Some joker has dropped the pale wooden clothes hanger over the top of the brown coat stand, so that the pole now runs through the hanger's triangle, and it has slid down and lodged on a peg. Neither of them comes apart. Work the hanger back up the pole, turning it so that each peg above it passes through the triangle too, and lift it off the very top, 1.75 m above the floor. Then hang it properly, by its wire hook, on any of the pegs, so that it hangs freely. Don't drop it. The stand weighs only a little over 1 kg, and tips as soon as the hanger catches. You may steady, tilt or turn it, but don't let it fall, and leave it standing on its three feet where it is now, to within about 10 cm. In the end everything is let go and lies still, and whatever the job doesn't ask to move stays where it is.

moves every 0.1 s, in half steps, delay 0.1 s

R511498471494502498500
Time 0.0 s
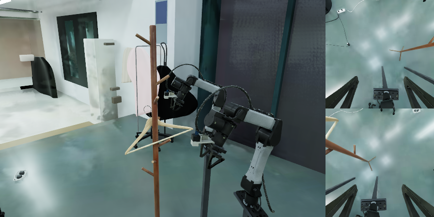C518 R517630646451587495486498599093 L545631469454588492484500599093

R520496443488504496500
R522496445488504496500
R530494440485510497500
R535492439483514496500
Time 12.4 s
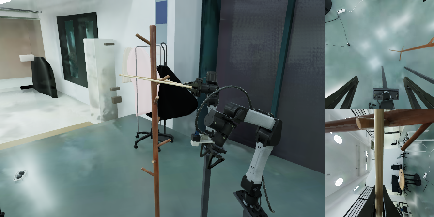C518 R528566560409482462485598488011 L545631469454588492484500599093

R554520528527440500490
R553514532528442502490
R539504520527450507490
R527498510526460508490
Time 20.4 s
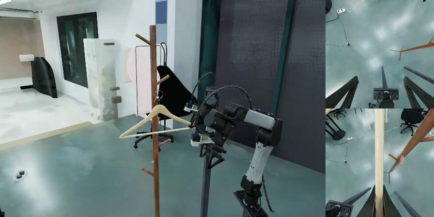C518 R539628558433569473471508595011 L545631469454588492484500599093

R494496508502504504490
R497496505
hold
hold
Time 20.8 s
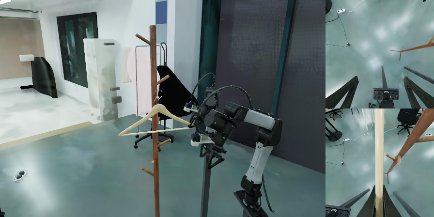C518 R537628559431569478474505596011 L545631469454588492484500599093

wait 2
R501504506
R501510516500500497490
R502518521
R503514527
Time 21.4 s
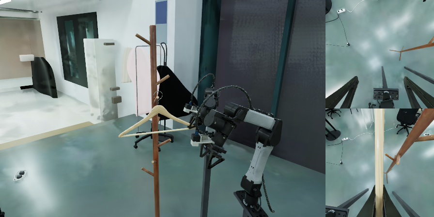C518 R537630560431569480475503597011 L545631469454588492484500599093

R500516539492498497490
R494520550490498498490
R490530559490498498490
R490532552488494499490
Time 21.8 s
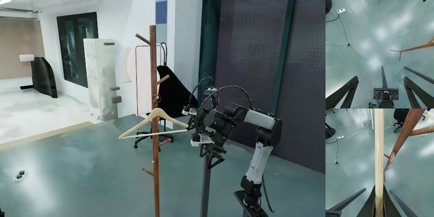C518 R536636569431570484478501597011 L545631469454588492484500599093

R498522528488492499490
R500518514488490499490
R500516507488490499490
R499522512491490499490
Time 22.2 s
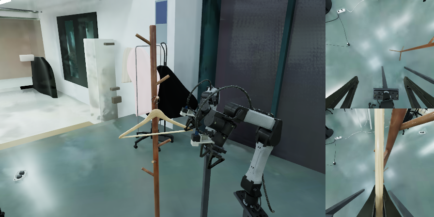C518 R534640577430570484479501598011 L545631469454588492484500599093

R501512506491490499490
R503508500490490498490
R503508495490490498490
R506512499490492498490
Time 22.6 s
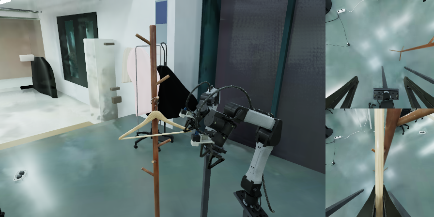C518 R533644581430570484478501598011 L545631469454588492484500599093

R504512501491492499490
R505506496491492499490
R505504493490492498490
R506506492490492498490
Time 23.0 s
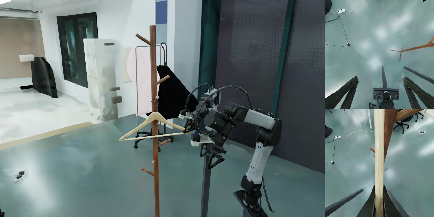C518 R532647583430570484478501598011 L545631469454588492484500599093

R507510493490492498490
R507506493491492499490
R507500490491492499490
R507498490492492497490
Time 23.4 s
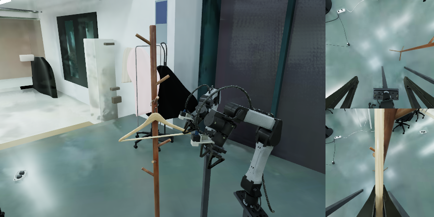C518 R532648583430570483478502598011 L545631469454588492484500599093

R507498490492492497490
R507498490492492497490
R508498489492492497490
R507498490494494498490
R506500492496496499490
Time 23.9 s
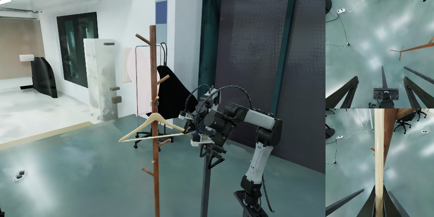C518 R532648583431570481477503597011 L545631469454588492484500599093

R503500495
hold
hold
hold
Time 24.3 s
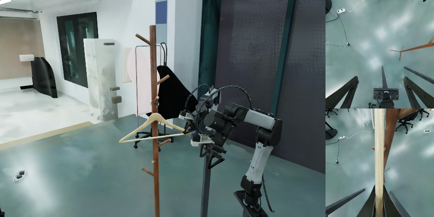C518 R533648582431570479475505597011 L545631469454588492484500599093

hold
R500500500500500500535
R499500502500500500535
R499502502501500498525
R502506504
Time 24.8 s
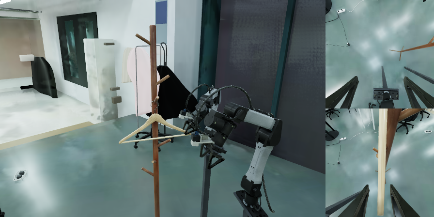C518 R532647581431569477475507597044 L545631469454588492484500599093

R503508502
R503508502
R523488509
R545466517
R566436524
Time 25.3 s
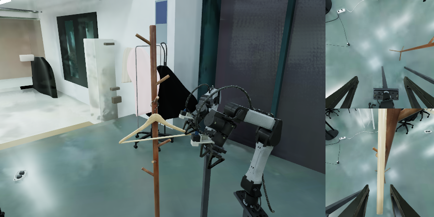C518 R533647582431569478475506597044 L545631469454588492484500599093

R576416534
R566426542502508501500
R553444547504512501500
R526476543507512500500
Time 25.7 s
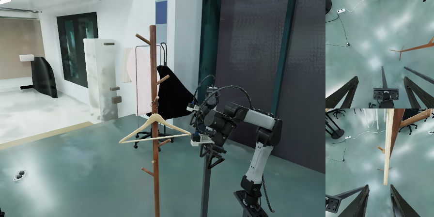C518 R546634582433569473470509595044 L545631469454588492484500599093

R510494534507512500500
R498504523507510500500
R498502516504508501500
R498500510503506502500
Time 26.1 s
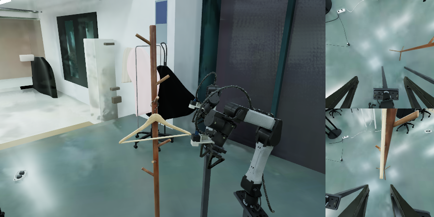C518 R548632586433570476473507596044 L545631469454588492484500599093

R497498508502504504500
R498498503
hold
hold
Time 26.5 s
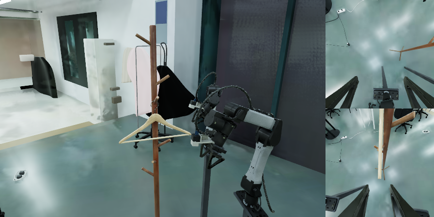C518 R548632587432570478475506597044 L545631469454588492484500599093

hold
hold
hold
hold
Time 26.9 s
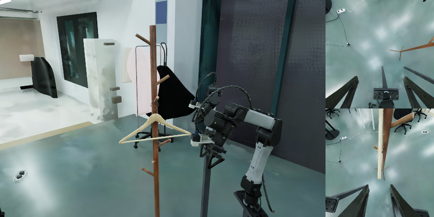C518 R548632587431569478475505597044 L545631469454588492484500599093

hold
hold
hold
hold
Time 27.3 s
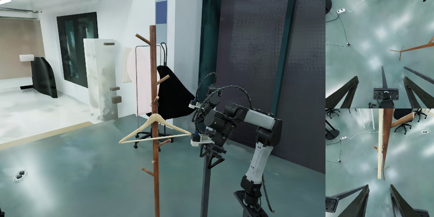C518 R548632587431569478475505597044 L545631469454588492484500599093

hold
hold
hold
hold
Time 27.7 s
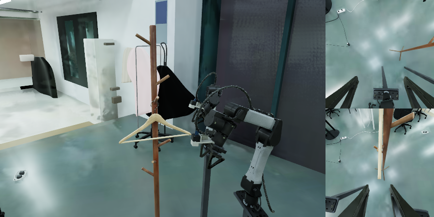C518 R548632587431569478475505597044 L545631469454588492484500599093

hold
hold
hold
hold
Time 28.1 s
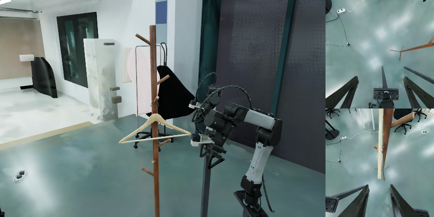C518 R548632587431569478475505597044 L545631469454588492484500599093

done
